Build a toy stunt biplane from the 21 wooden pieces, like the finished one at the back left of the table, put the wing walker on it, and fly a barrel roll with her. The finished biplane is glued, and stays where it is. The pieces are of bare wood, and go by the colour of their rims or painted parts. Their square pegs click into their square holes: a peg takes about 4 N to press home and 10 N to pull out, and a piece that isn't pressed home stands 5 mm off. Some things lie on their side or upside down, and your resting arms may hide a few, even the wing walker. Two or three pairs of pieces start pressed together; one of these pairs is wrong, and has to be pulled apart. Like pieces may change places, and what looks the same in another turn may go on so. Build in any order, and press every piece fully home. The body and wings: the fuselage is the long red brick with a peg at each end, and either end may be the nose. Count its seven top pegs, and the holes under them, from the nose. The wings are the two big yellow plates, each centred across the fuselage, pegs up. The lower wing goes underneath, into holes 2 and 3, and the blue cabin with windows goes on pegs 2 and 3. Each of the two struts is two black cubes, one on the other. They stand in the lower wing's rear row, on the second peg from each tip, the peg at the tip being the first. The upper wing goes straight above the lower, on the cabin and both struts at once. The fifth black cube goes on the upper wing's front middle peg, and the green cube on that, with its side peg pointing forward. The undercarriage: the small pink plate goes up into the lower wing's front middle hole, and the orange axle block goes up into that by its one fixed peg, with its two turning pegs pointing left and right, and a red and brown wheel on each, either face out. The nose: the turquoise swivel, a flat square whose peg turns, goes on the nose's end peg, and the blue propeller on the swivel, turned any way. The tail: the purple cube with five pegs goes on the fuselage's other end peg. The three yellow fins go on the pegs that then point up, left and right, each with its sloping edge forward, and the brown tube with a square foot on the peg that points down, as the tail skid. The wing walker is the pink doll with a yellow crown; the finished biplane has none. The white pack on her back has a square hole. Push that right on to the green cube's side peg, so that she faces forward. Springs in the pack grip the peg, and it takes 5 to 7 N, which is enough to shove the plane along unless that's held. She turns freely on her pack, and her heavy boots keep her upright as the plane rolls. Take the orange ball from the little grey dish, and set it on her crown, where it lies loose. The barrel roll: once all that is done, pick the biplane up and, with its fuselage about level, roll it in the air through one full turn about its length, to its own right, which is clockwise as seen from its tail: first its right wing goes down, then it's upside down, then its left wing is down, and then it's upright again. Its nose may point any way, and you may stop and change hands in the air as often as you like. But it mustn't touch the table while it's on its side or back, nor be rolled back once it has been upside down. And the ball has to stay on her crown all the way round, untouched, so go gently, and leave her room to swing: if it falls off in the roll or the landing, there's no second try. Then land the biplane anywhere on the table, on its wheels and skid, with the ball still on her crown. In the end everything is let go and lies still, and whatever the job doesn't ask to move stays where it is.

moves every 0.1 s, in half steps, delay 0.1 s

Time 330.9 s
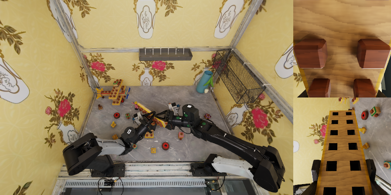C550 R512655343410530530530595495063 L512655350571480567470405504063

R500500500500500500516
R502504499 L502490503
R518502494 L504490502
R533498487 L504490502
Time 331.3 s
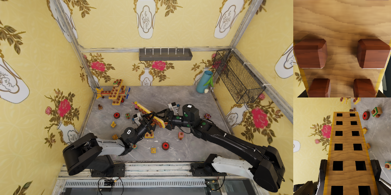C550 R512654344409529531529596496079 L511657350571482568471404505063

R551480488499502498500 L504490502
R560468486502500499500 L504492502
R554460501499502498500 L504494502
R542458515496502495500 L504494502
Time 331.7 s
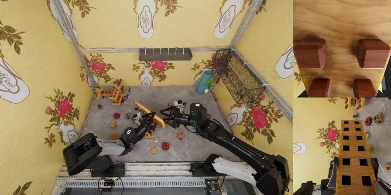C550 R521646345410524537526597499079 L512656350571481568471404505063

R533462525493504495500 L501494502
R533466525491504495500 L501496502
R534474527489506493500
R535472526488506494500
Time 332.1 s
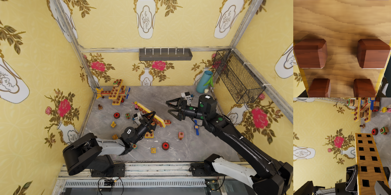C550 R527634351412521543524597502079 L512656350571481567470405504063

R535470526489506496500 L519508521500498516490
R537470524489506496500 L539516540496496531490
R531482516489504496500 L552526556493494543490
R524494511489502496500 L552542556491496553490
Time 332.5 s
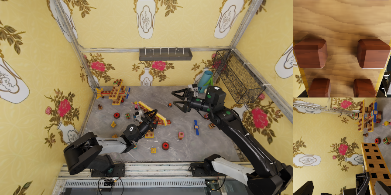C550 R535622358416518550522597502079 L517653355571485569477403503063

R510514500488500494500 L544564552489496560490
R502528496485498494500 L537576547484498564490
R497534492485496494500 L531576542484500564490
R495532494486496496500 L523572538484502564490
